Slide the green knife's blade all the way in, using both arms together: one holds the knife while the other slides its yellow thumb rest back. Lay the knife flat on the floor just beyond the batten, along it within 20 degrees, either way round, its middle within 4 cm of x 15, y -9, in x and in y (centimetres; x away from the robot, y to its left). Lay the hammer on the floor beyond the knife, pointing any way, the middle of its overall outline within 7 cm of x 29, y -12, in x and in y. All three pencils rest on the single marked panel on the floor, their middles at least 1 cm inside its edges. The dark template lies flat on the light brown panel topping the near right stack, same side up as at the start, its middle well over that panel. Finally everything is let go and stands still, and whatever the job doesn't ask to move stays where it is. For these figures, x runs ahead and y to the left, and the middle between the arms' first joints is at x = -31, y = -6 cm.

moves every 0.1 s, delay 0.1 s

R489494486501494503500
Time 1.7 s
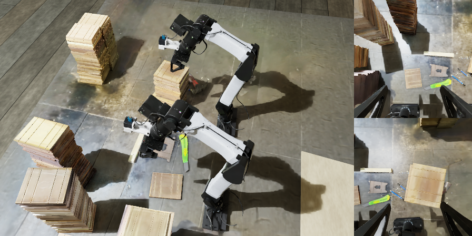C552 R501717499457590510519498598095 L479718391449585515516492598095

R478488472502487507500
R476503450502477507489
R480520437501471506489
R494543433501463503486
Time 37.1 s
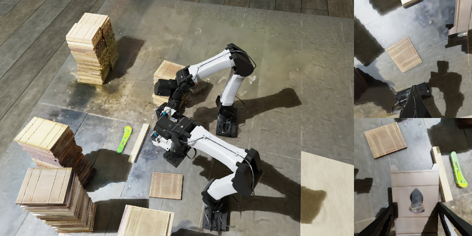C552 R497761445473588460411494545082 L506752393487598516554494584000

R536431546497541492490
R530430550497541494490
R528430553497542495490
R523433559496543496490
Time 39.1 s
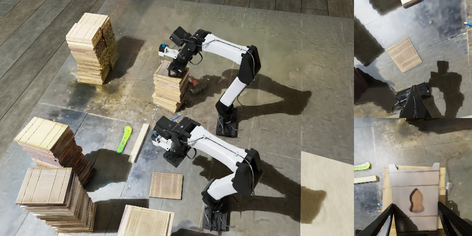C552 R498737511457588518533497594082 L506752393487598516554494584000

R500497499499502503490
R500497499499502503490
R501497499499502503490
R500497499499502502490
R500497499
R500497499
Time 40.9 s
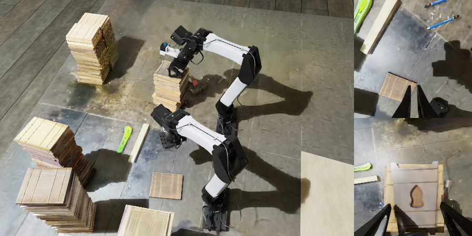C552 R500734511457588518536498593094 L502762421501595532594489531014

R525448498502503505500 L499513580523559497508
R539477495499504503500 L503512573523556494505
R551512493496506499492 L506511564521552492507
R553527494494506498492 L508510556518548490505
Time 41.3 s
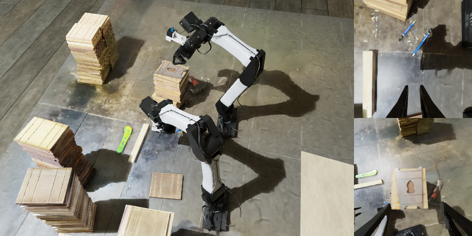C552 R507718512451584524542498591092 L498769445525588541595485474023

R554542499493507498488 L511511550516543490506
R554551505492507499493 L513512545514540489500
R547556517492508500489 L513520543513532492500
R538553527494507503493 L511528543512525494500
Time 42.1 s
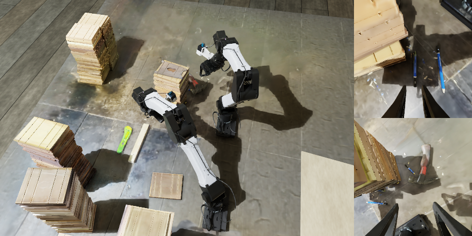C552 R539754523461589521571514569065 L496784475552578536564493423030

R476534550502513510493 L505500503503501495500
R474519548505513510500 L504500501502501495500
R474518544506511509495 L505502499501501495500
R476525539505510508500 L505502499501500495500
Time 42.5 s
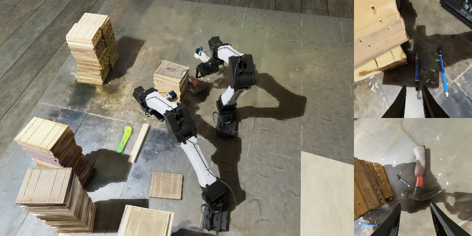C552 R534767536458587524577521560056 L497783477552577537563495422030

R484530525502507505500 L505503498500500495500
R491528514502505503500 L504504498499500496500
R496515509503503502500 L503505497498500497500
R497507507503502501500 L503504497
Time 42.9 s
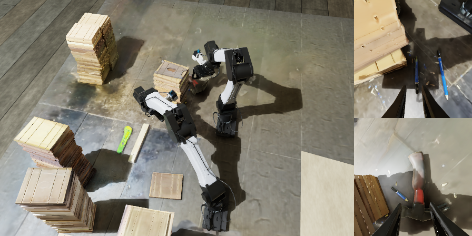C552 R530776541456585527580524555054 L498783478555575538562494422030

R497501507 L501500498
R498502505 L501498498
R498503502 L500498499
R498504501
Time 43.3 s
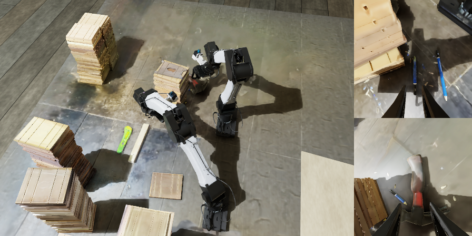C552 R530777543455584530580523555054 L499784477556574537562492422030

R499503500
R500502500
L499498500
hold
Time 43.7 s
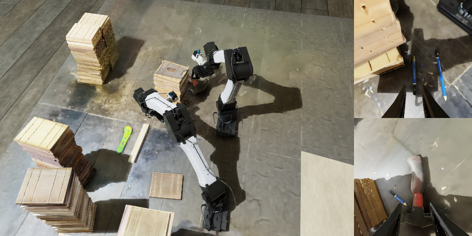C552 R530777543455584530581523554054 L499784477556574537562492422030

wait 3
L496500505503496503500
L493501509505491504500
L496516504503488503500
L497523501501487502500
L495519503502490503500
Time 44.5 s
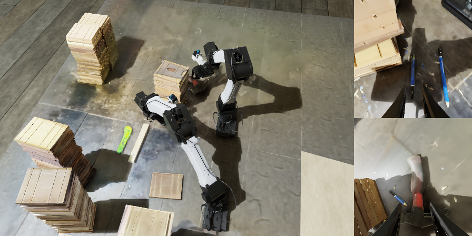C552 R530777543455585530581523554054 L500790475555574539567489426030

L493514506503493504500
L491503508504496505500
L491501506503497505500
L493501503501498504500
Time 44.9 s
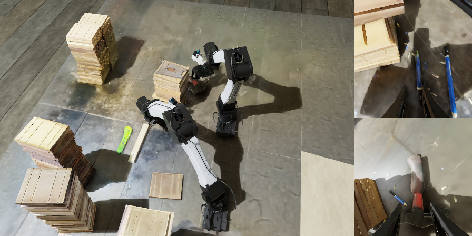C552 R530777543455585530581523554054 L500795476553573543571490430030

L495501501500498503500
L496501500500498503500
L496501500500498503500
L497501500
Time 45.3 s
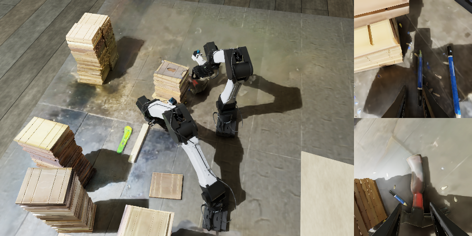C552 R530777543455585530581523554054 L499795476552573544571492430030

L497500500
L497500499
L498501498
L499500499
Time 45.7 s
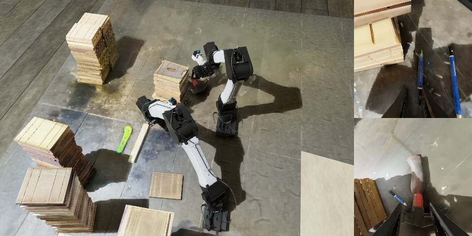C552 R530777543455585530581523554054 L499795477550574545572493431030

hold
hold
hold
L500500500499501500470
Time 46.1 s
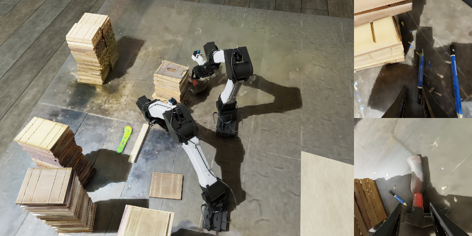C552 R530777543455585530581523554054 L498795476549575545573493431030

L500500500500501500470
L501500499499501499488
L502500499500501498493
L502500500500501498493
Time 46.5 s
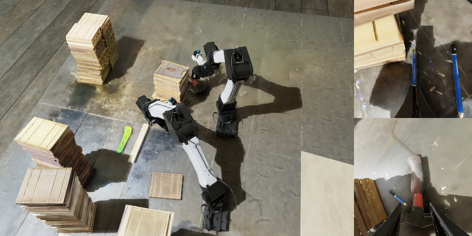C552 R530777543455585530581523554054 L498795476548575545573494432008

L502500500500501498493
L503482499502501500493
L503465498504501501493
L502442489507500504493
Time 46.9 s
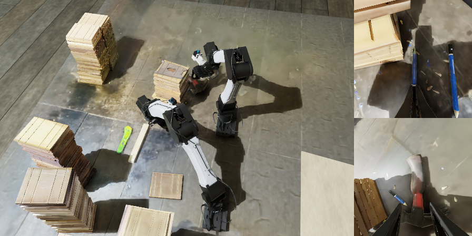C552 R530777543455585530581523554054 L499795475549576543573491432008

L500421481510499506493
L498431457509493505493
L493453436505487502493
L489486417501482498493
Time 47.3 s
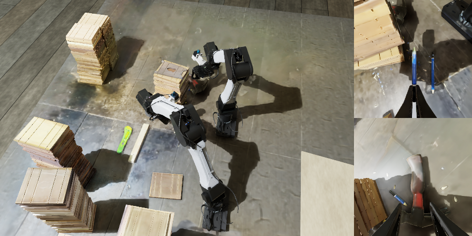C552 R530777543455585530581523554054 L499775467544575549575500434008

L485504415500480497493
L485509417500480498493
L485506419501481500493
L486503420502482501493
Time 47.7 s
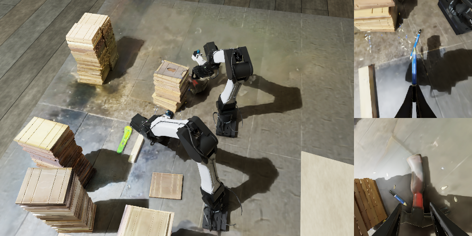C552 R530777543455585529581523554054 L496776436536576554588492453008

L487503419503482501493
L490505418502483500493
L493505418502483498493
L494506423502485499493
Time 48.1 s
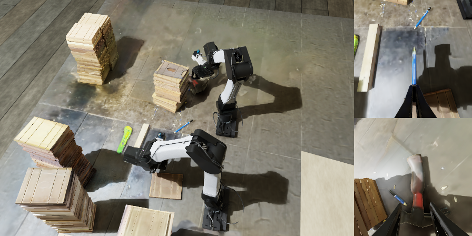C552 R530777543455585529581523554054 L489778408520576561597492478008

L494508426503487500493
L499520446503493501493
L503534464
L508538486502503499493
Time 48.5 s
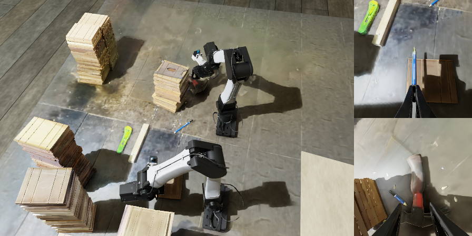C552 R530777543455585529581523554054 L484781384507576565600493497008

L507534496502504500493
L503524500501502502493
L501520500
L502514500
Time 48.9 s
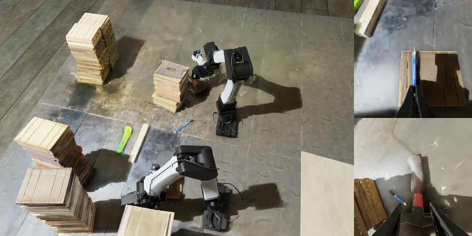C552 R530777543456585529581523554054 L486790382511575565599491494008

L503510500
L503506500
L505506500
L506505501
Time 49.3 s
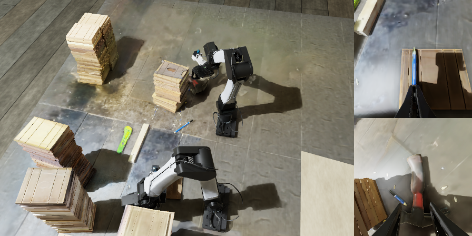C552 R530777543456585529581523554054 L485791382509575565600493493008

L506505501
L505504501
L502503500
hold
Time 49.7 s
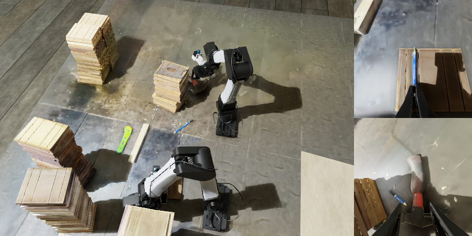C552 R530777543456585529581523554054 L487793382510575565599492494008

hold
hold
hold
L500499501501500500517
L500499501501500500517
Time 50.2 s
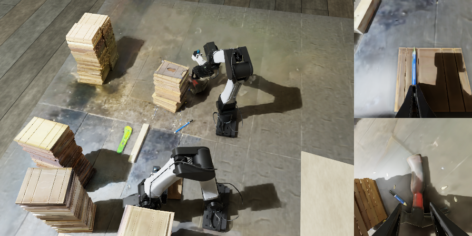C552 R530777543456585529581523554054 L487793382510575565599492494009

L500499501501500500514
hold
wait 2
L502485502
L505471503
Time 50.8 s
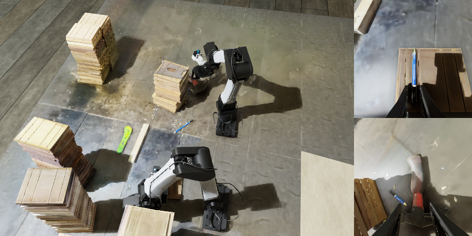C552 R530777543456585529581523554054 L487793382510575566599492493023

L504454512499501501500
L501441520498502503500
L508451543496507502500
L521468562493512498500
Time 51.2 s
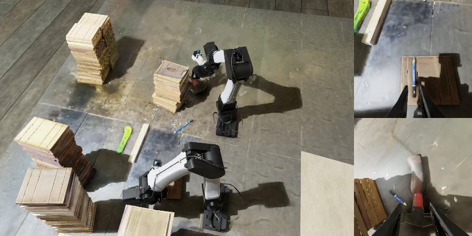C552 R530777543456585529581523554054 L487782386509576565599496491023

L532485573490515495500
L531493572487514496500
L524494569486513500505
L517493570486512504505
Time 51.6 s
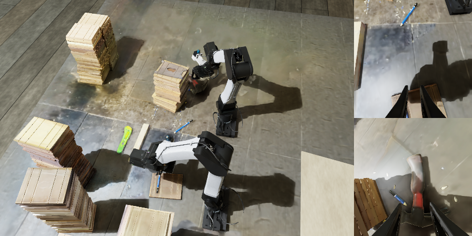C552 R530777543456585529581523554054 L500777410529579554594489466024

L515496571486512505500
L515498572485513507500
L513500573487513509500
L513500573488514510500
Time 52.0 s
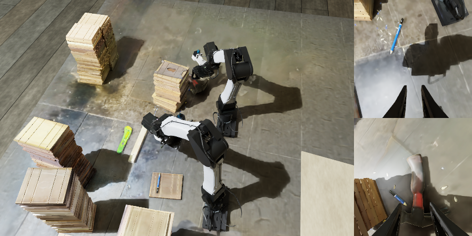C552 R530777543456585529581523554054 L509776434538585537584486447028

L511512571491514512500
L510522570494514513500
L505524554497510512500
L500518542500507511500
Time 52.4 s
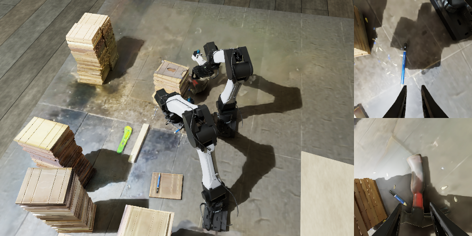C552 R530777543456585529581523554054 L515781458537590523573487432028

L494505525502503510500
L489496518503500508500
L490494512503499507500
L491495510502499506500
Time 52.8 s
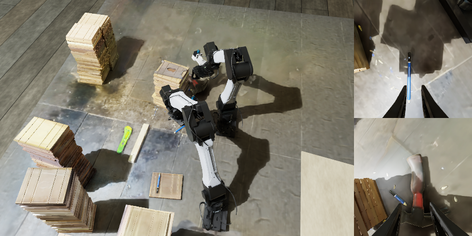C552 R530777543456585529581523554054 L516785464535592520569489429028

L493496508502499506500
L493496508502499505500
L494497507502499504500
L495497506501499503500
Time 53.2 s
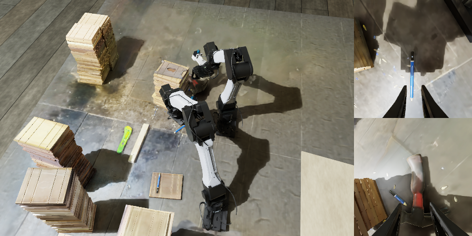C552 R530777543456585529581523554054 L514785465532592521570492429028

L497498504
L500500501
L502501499
L503502498
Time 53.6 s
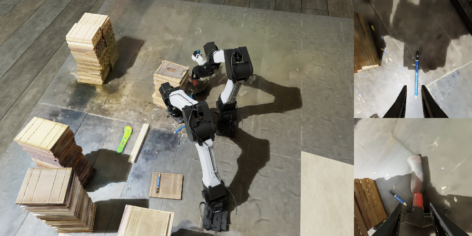C552 R530777543456585529581523554054 L513783467529593523571495430028

L503502498
L502502498
L502502498
L501502498
L501502498
L501501498
L501501498
L501501498
L501511499500501500500
L501522499
L501530499
L501531501501502500500
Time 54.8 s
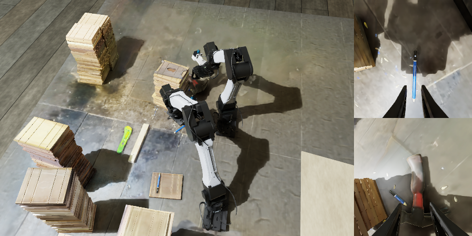C552 R530777543456585529581523554054 L514788465530593521571493430028

L499522504
L498513506504502501500
L498505507504502501500
L499501506504501501500
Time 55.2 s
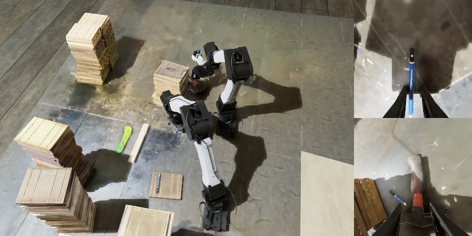C552 R530777543456585529581523554054 L514795464531593519571491430028

L499501504503501501500
L499501504503501501500
L499501504503501501500
L499501504503501501500
L499501504
L499501504
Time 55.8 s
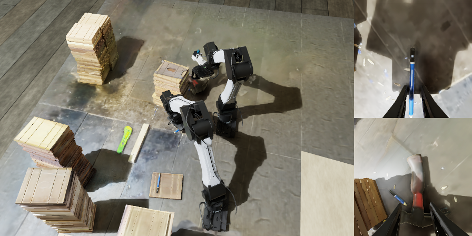C552 R530777543456585529581523554054 L514795464531593519570491430028

L499501503
L499501502
hold
hold
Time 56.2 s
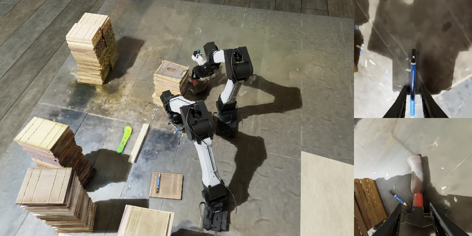C552 R530777543456585529581523554054 L514795465531593521570492429028

L500501501500501500472
L500501501500501500472
L501501498499500499489
L501501497498500499493
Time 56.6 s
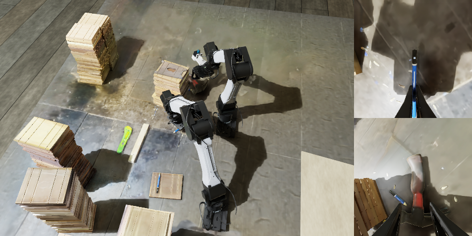C552 R530777543456585529581523554054 L514795466530593523570495429008

L501501498498500499493
L501501498498500499493
L502489495
L503478492
L498449495502499501493
L491420500509498504493
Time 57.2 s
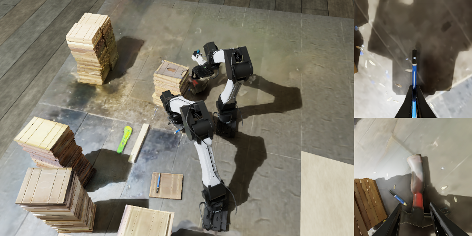C552 R530777543455585529581523554054 L515795464531593520570492429008

L485416481511491505493
L483423459512486506493
L482454428506479503493
L484482415502474500493
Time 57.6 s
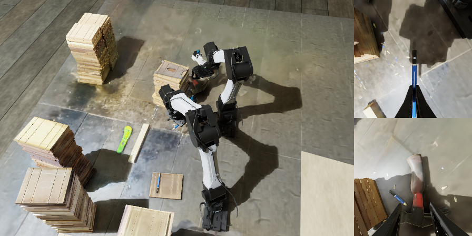C552 R530777543455585529581523554054 L512776456527592528574498433008

L485496414500473500493
L484497418502472501493
L482493421503473503493
L482494420503473504493
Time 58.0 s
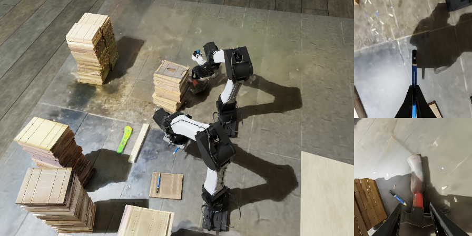C552 R530777543455585529581523554054 L510777424523593530590492457008

L483497422502475504493
L486502421500477502493
L489509430500482502493
L491516438501487502493
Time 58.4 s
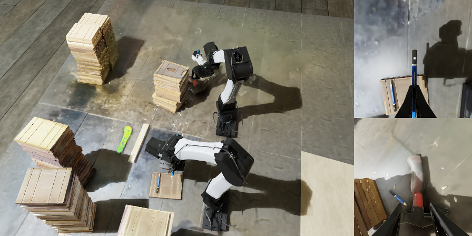C552 R530777543455585529581523554054 L505779398511593535599493488008

L497523461501495502493
L500527480502501503493
L498523497502505505493
L494518501503503506493
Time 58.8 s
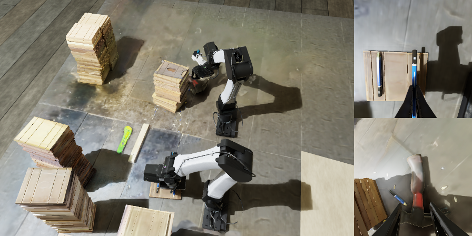C552 R530777543455585529581523554054 L506788384512593534599488498008

L490511503503501507493
L491509503503500506493
L493504503503500505493
L493500503503499504493
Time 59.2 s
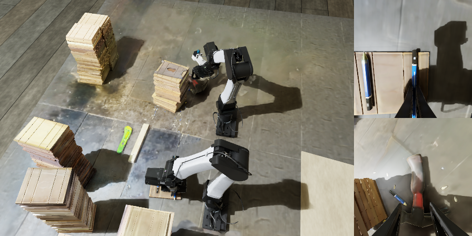C552 R530777543455585529581523554054 L506793384512593535599489496008

L494499501501499504493
L494499501501499504493
L494499501501499504493
L494499501501499504493
L495499501501499503493
L496499501501499503493
L496499500
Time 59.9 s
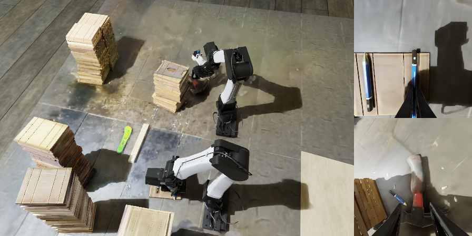C552 R530777543455585529581523554054 L506793384511593535599490495008

L496499500
L497499500
L498499500
hold
